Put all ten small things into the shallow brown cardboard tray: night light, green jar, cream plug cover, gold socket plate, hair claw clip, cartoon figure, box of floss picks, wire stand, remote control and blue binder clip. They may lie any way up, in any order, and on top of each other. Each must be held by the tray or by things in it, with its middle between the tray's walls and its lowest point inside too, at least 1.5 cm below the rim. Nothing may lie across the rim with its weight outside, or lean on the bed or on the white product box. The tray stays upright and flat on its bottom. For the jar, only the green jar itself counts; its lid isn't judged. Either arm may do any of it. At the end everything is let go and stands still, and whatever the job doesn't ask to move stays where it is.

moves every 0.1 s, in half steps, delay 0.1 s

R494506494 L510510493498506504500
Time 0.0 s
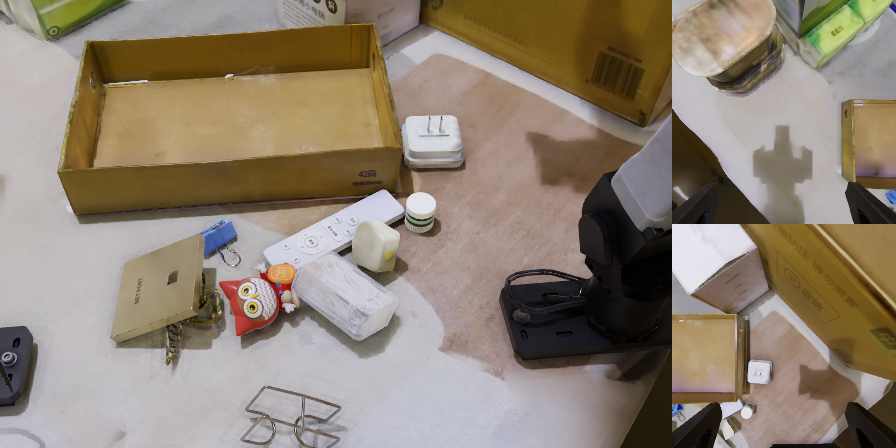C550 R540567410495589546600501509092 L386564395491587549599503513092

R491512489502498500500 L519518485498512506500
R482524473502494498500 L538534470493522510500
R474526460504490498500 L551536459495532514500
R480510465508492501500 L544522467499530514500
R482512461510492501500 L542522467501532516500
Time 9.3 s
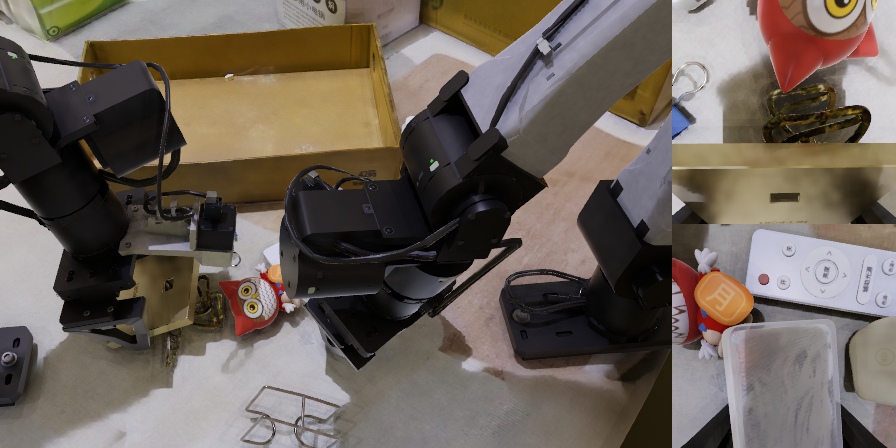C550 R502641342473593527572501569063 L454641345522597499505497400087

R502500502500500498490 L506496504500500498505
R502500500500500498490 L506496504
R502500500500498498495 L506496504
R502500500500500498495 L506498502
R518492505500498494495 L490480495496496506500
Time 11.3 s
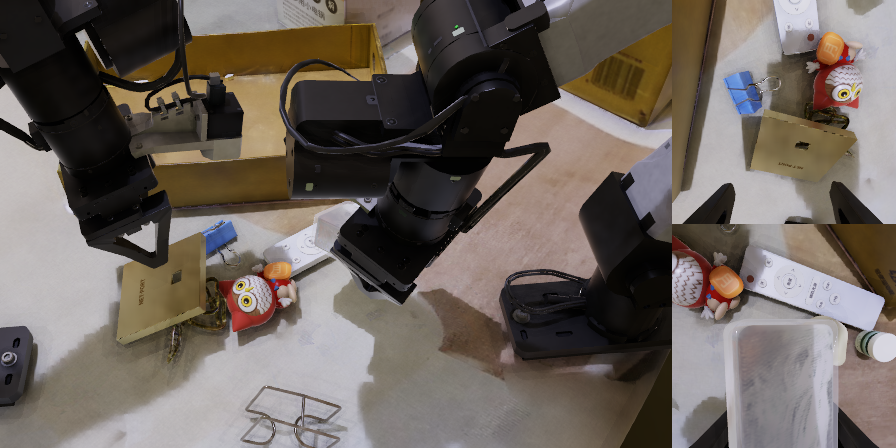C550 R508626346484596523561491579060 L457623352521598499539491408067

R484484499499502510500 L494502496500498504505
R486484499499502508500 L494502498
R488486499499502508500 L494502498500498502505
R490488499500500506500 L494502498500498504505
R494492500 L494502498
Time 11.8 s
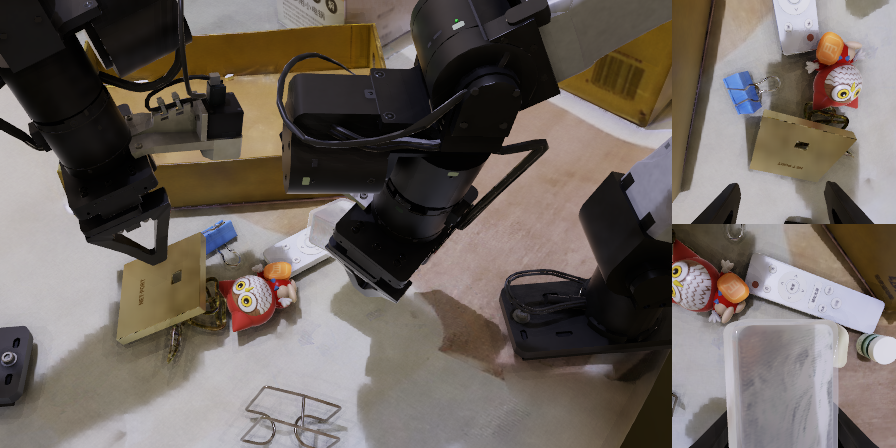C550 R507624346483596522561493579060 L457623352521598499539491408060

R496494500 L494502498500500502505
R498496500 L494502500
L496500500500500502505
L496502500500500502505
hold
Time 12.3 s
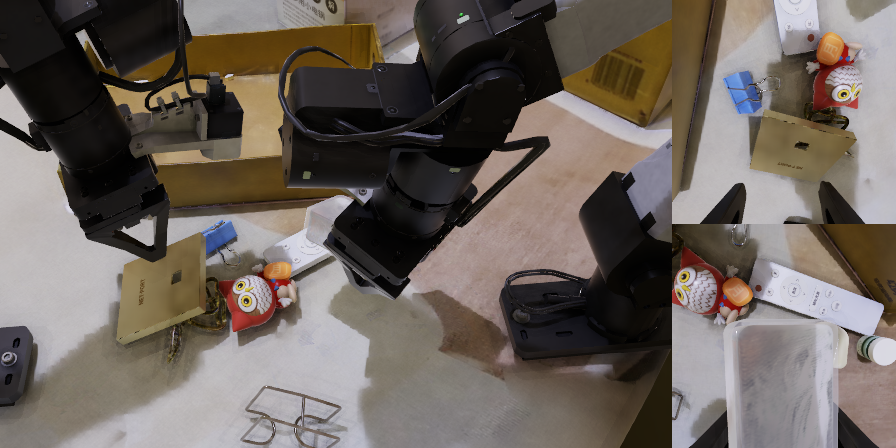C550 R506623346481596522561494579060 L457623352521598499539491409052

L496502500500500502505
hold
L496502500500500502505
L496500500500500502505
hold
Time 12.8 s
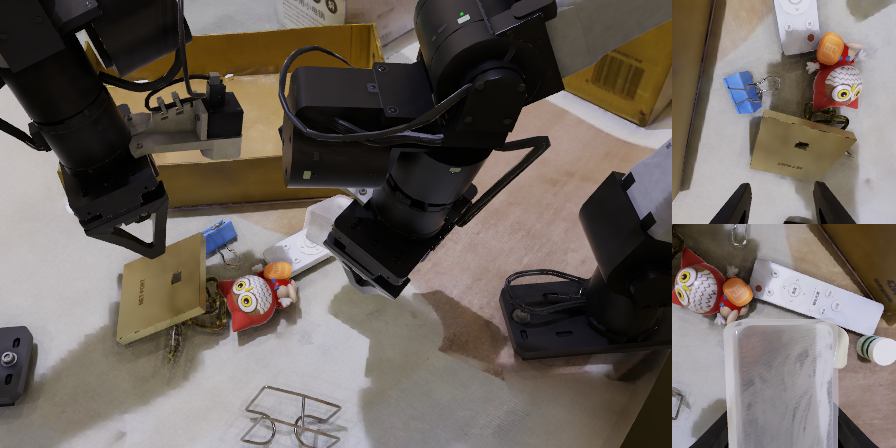C550 R506623346481596522561494579060 L457623352521598499539491409044

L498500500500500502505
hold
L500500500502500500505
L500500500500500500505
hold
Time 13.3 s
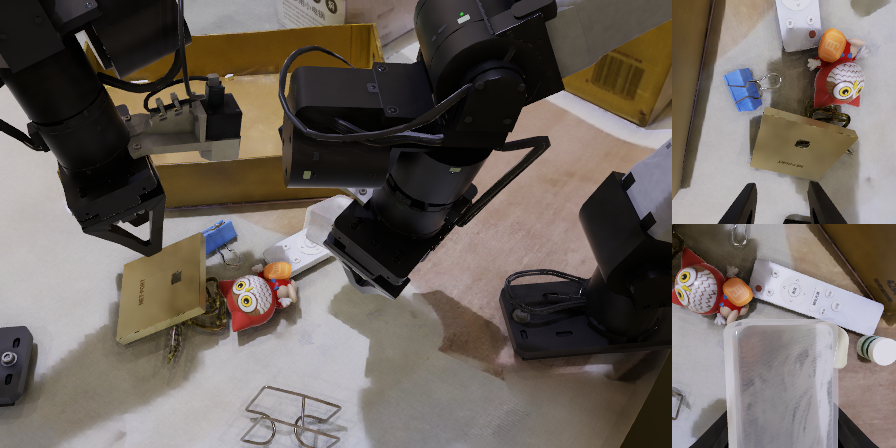C550 R506623346481596522561494579060 L457623352520598499540491409036

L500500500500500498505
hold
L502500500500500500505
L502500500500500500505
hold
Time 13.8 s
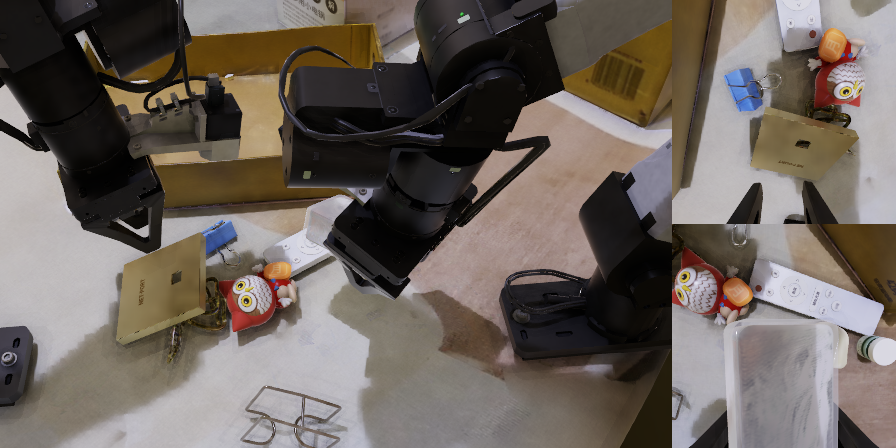C550 R506623346481596522561494579060 L457623352520598499540491409028

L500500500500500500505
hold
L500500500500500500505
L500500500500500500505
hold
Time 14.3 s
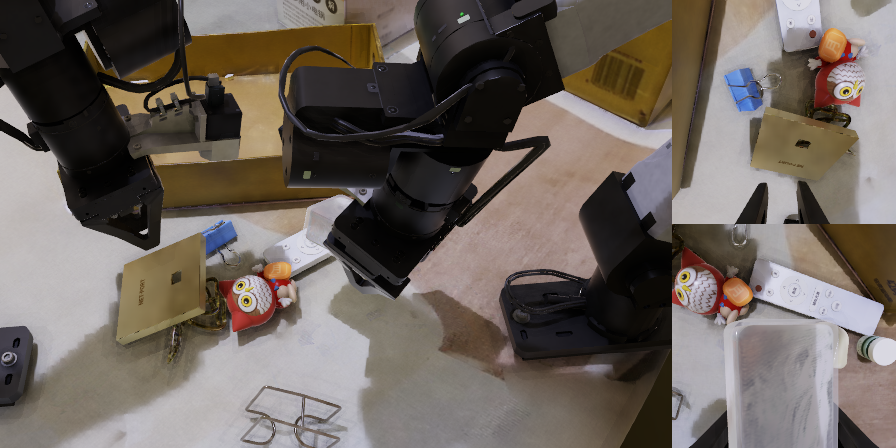C550 R506623346481596522561494579060 L457623352520598499540491409020

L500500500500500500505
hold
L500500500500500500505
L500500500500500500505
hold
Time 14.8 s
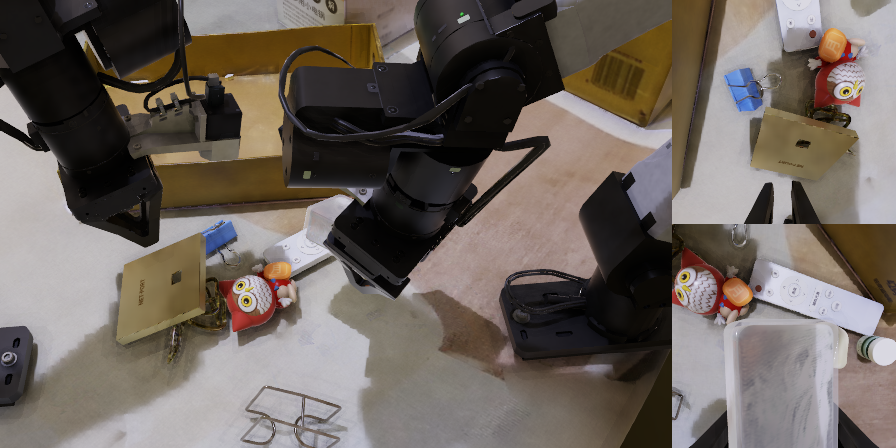C550 R506623346481596522561494579060 L457623352520598499540491409012

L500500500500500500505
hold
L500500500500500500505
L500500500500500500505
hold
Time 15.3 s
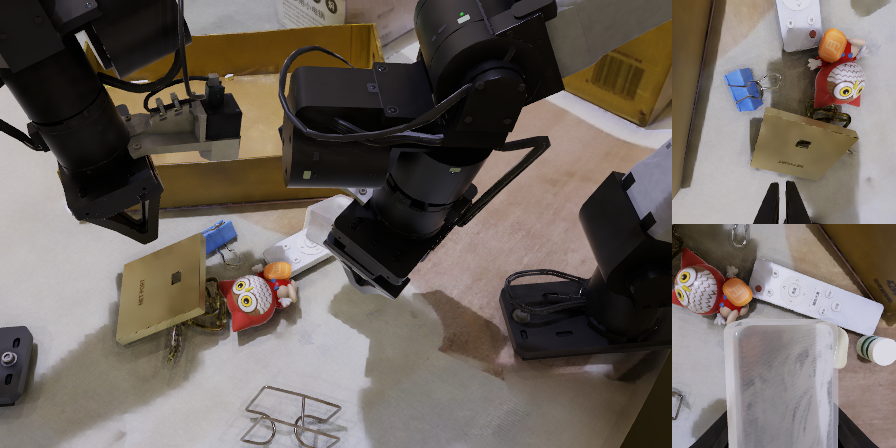C550 R506623346481596522561494579060 L457623352520598499540491409006

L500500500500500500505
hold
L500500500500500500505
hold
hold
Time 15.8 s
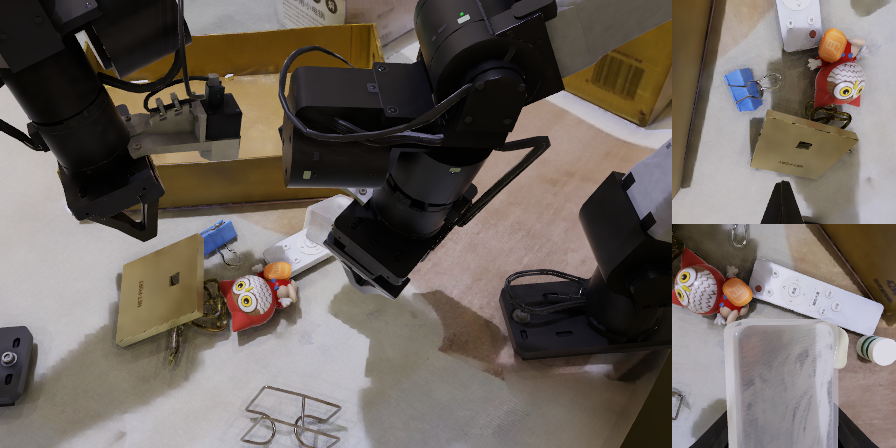C550 R506623346481596522561494579060 L457623352520598499540491409000

R506486498498500498500 L502500502502500498540
R514472499498500494500 L502500504502500498540
R504462506494494496500 L502502506508502499540
R489452515490488501500 L504504506514506499540
R479458539486476503500 L500508500524512500540
R477466553484464501500 L502512496530518496525
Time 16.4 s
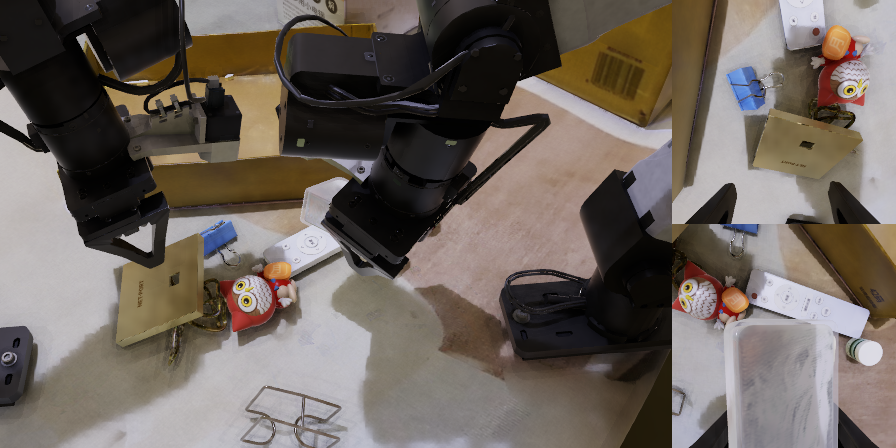C550 R505619351481596521560495579060 L456624352517598502537495407083

R480476537486464501500 L504506500526514494509
R476478537488456501500 L506504502528514494500
R471482542488450501500 L508506501530518494500
R471486546488454501500 L506508494528518496500
R470490554490452499500 L508506495528516494500
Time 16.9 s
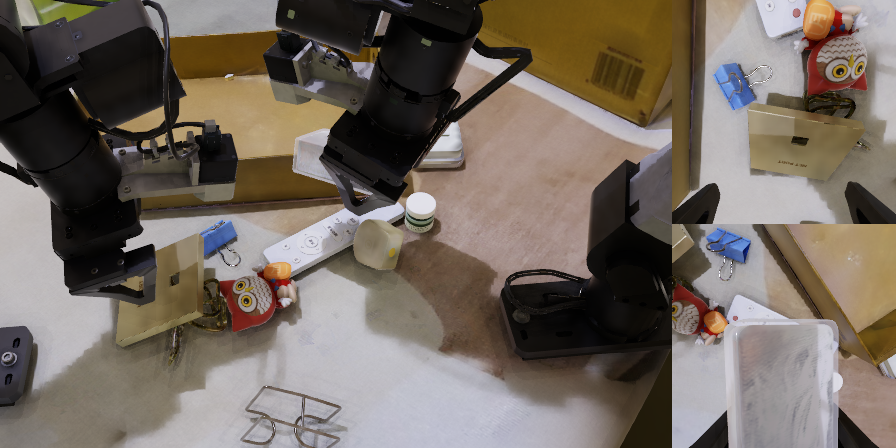C550 R504616363480597515549496587060 L455627348518598512526507404091

R468490554488448501500 L514506495529516492500
R467488550490454503500 L514506495525514492500
R468488556490452505500 L514512497519512491500
R466490558488450505500 L516518499515510489500
R469490552488454505500 L516518499513508489500
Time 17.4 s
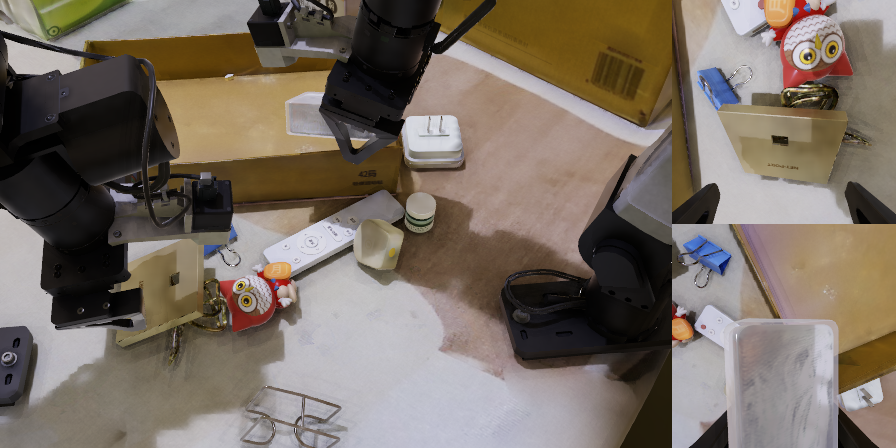C550 R501615379481598509528497596060 L454630344519596521513519403091

R470492554488454505500 L514514501509504489500
R470494554488452505500 L516510505507502488500
R473496550488456507500 L514510507505500490500
R470502554490458507500 L512510507505500492500
R470506554490458507500 L512510507503500492500
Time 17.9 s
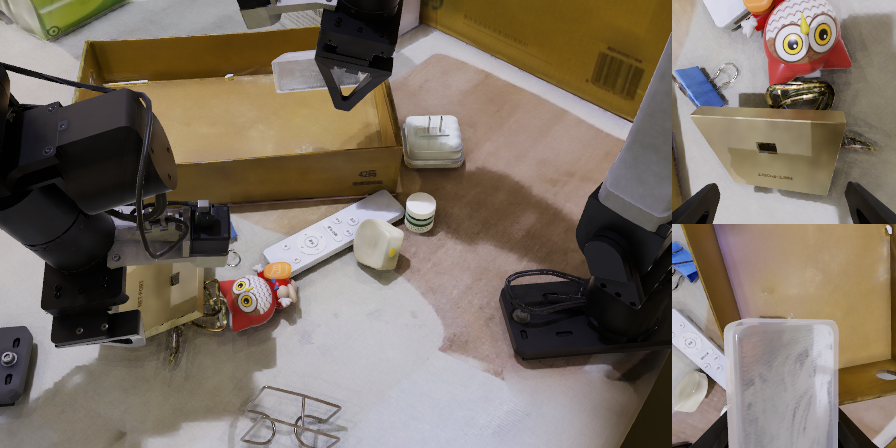C550 R498614394481598504507497600060 L454634344520596522511520403091

R471504542489466509500 L510510507502500494500
R476514527492472507500 L507510508
R481524511492478507500 L507508512
R480520503490484507500 L505508516
R482514499490490507500 L505508516502502496500
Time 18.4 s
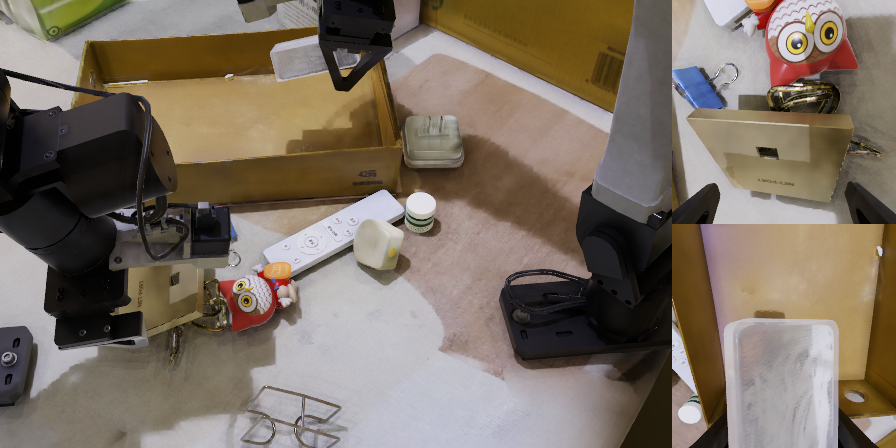C550 R497617402482598501494498600060 L454635345520595522512520403091

R482506497489492509500 L507508512
R480502495489494509500 L507508510502506496500
R480502495489496509500 L510508507500506496500
R480500497489496511500 L510510503498506496500
R478500497491496511500 L512512503494504494500
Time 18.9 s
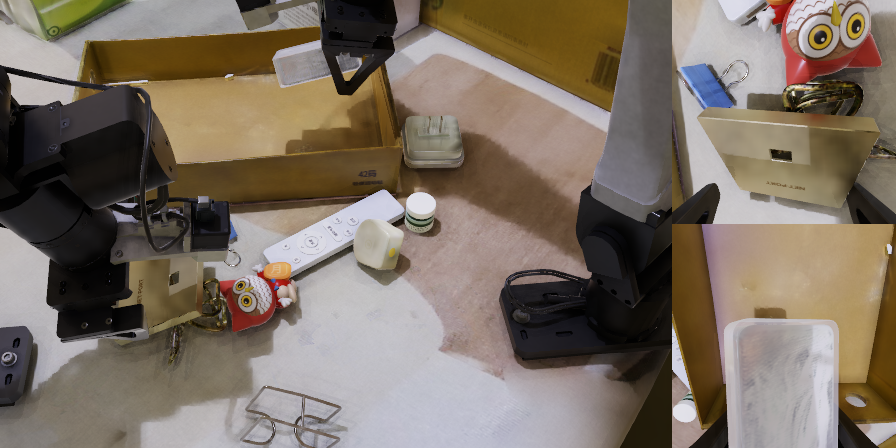C550 R497618402482598500491499600060 L454636347520595523512521403091

R480500497491498509500 L512514501492504494500
R484500497494498508500 L512514499490504493500
R490498497496498506500 L512514495490506493500
R496498498 L513516489487506491500
L513516483483508491500
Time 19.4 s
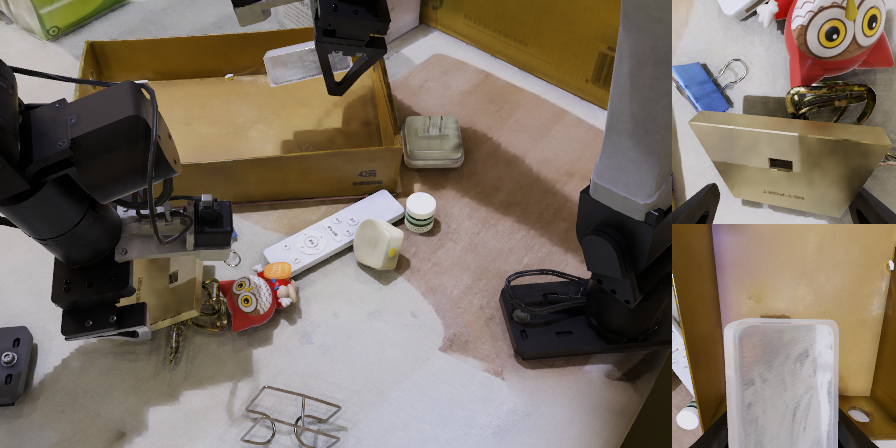C550 R494618401478597495490502599060 L454638347520596519513517402091

L513518483477506490500
L513516483471508490500
L511514489474506492500
L510512493478508493500
L512506495489508491500
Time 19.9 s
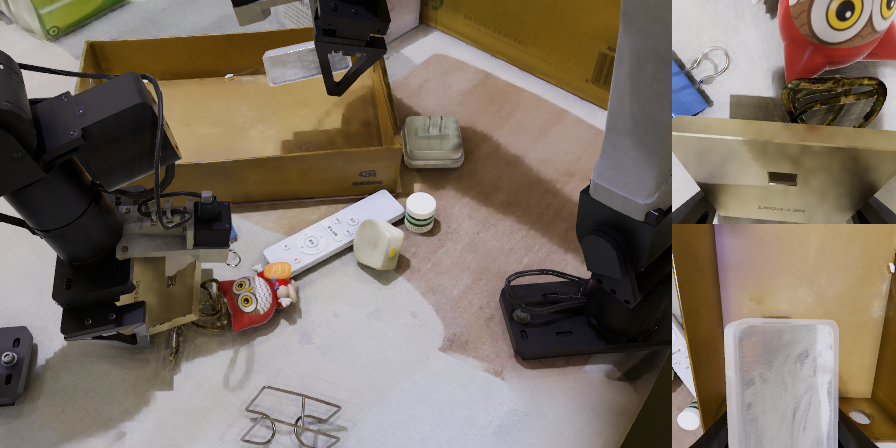C550 R494618401478597495489503599060 L453641346520598506514503401091

L514502499495506492500
L516498499499506492495
L514498499499506492495
L514498499499506492490
L514498499499506492490
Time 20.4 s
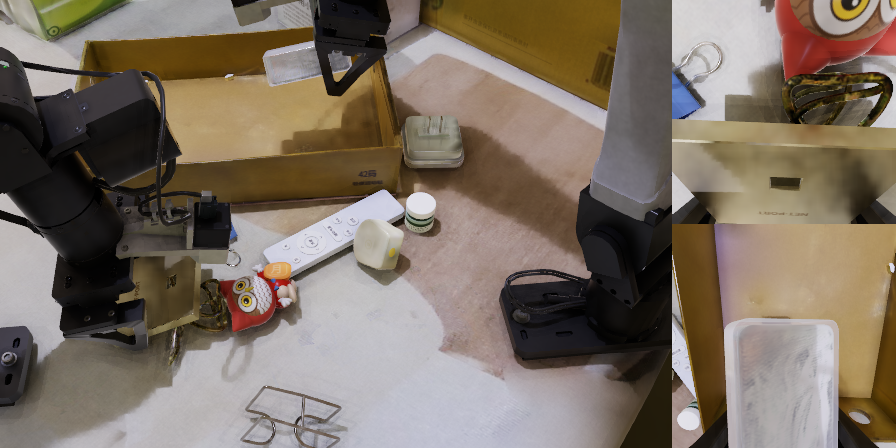C550 R494618401478597495489503599060 L453641346520598504513502401088

L514498499499504492495
L512498499498504494495
L495484492496500504495
L475468486491496511505
L475450490491482513500
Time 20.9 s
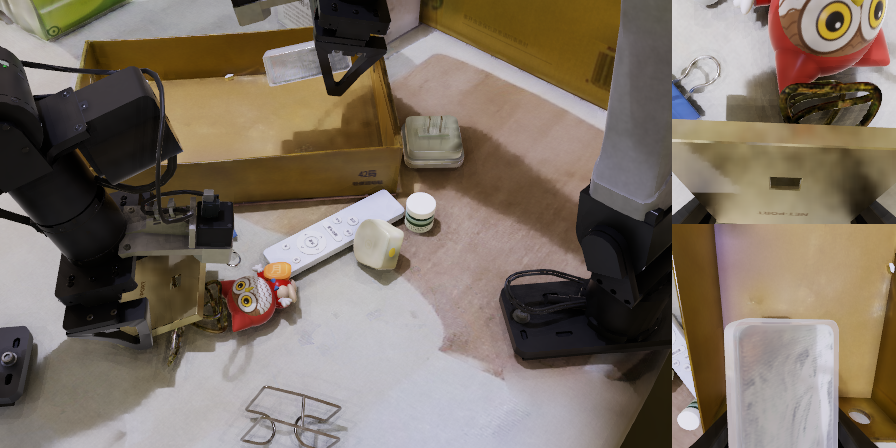C550 R494618401478597495489503599060 L453641345521598503511500401088

L482432497491470511500
L490428505491456509500
L487432511489448511500
L485438521489442513500
L484440527489440513500
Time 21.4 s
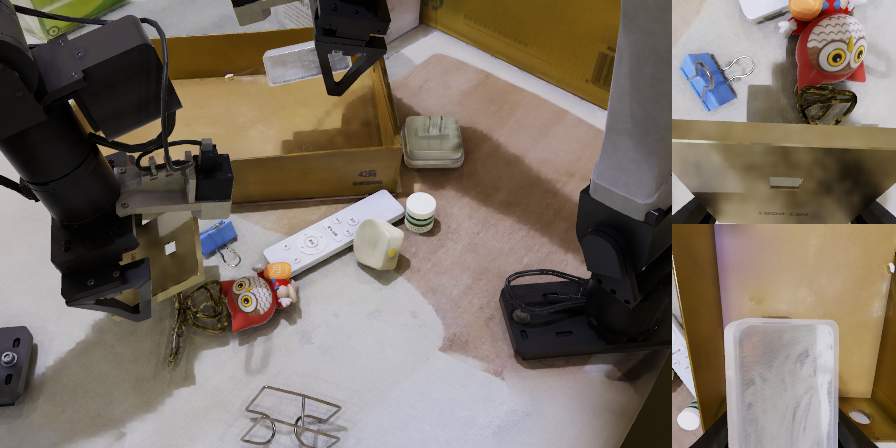C550 R494618401478597495489503599060 L454629348519598502532496405088

L484448533489440513500
L482456537489442515500
L481464541489442515500
L483466545489442515500
L483470547491442513500
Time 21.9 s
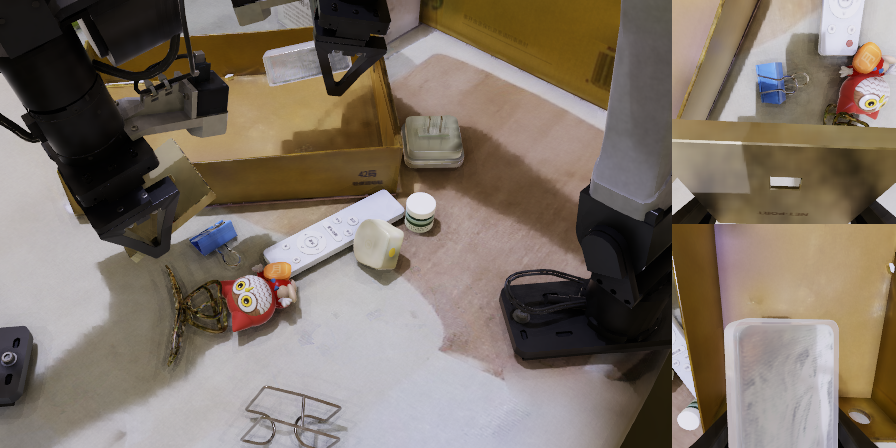C550 R494618401478597495489503599060 L454621357515599503562493422088

L483472549493442514500
L481476549493442516500
L481478551493442516500
L479480553495442518500
L477482553495442518500
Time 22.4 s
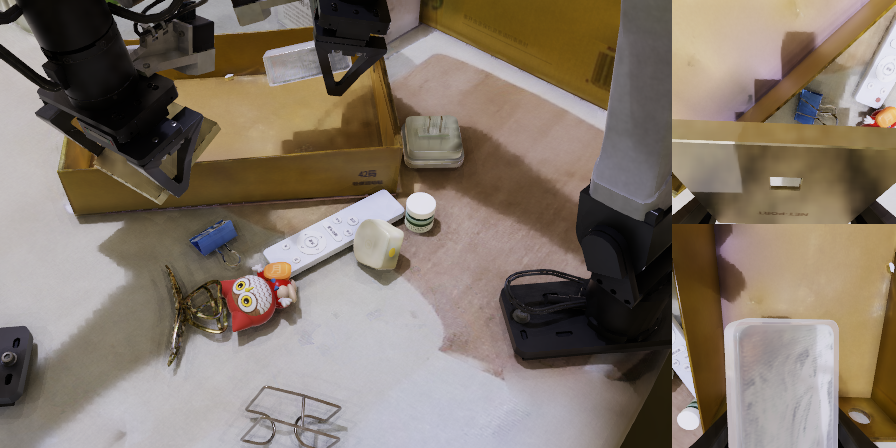C550 R494618401478597495489502599060 L454618367512599502583492445088

L477484553495440518500
L474486554497440518500
L476488555497440518500
L479490553499444518500
L480490537499456516500
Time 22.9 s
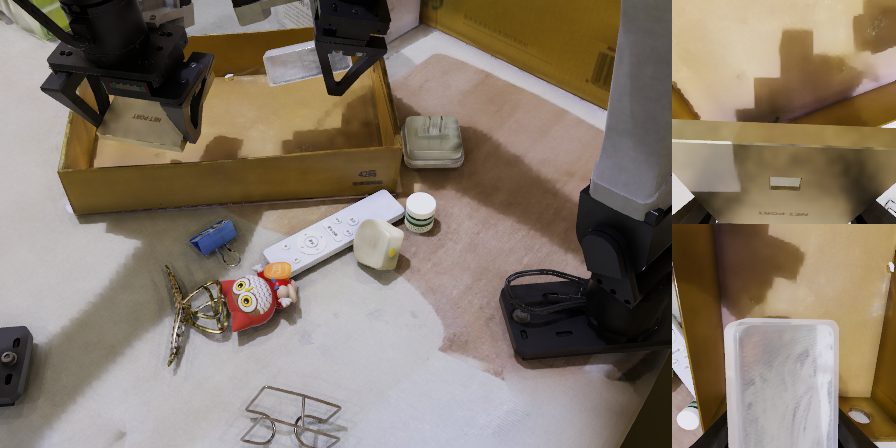C550 R494618401478597495489502599060 L453616380507600502598494479088

L478494531499462516500
L478496525499464514500
L478498527499466514500
L480498525499470514500
L481502519499476514500
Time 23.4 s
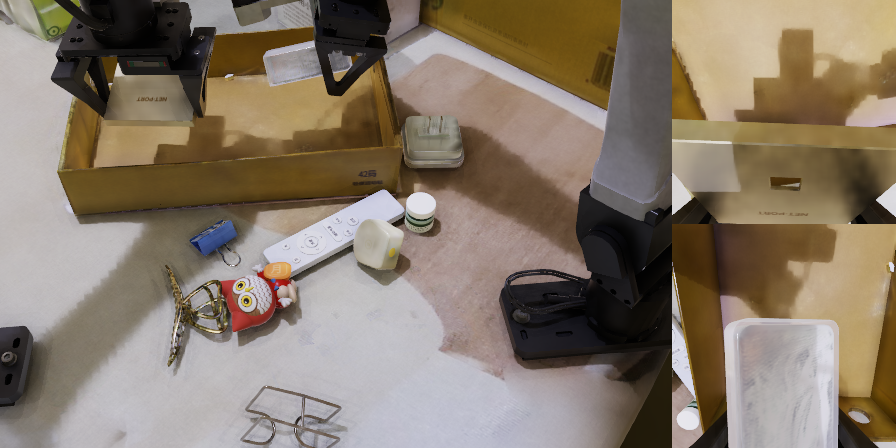C550 R494618401478597495489502599060 L453617386505600502600495497088

L481506513499480514500
L482510507499482514500
L481512509501482514500
L481510509501484512500
L483508509501488512500
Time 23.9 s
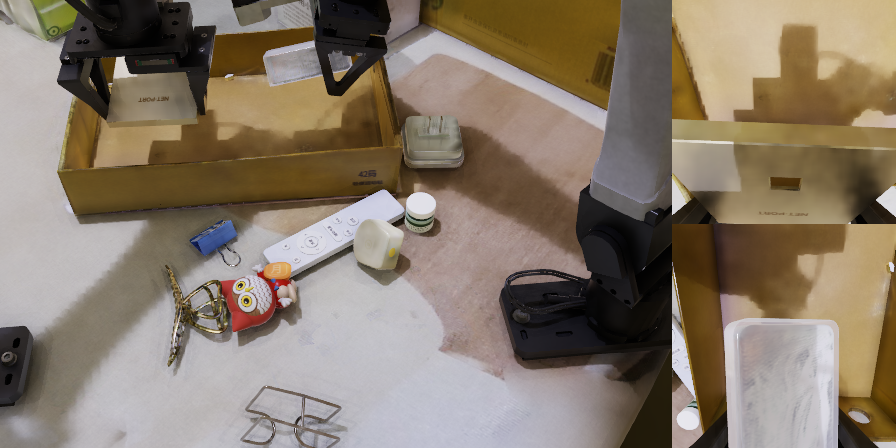C550 R494618401478597495489502599060 L452619387503600500600497505088

L484506507503490510500
L484504505501492510500
L484502505503492510500
L484502503501494512500
L484502503501494510500
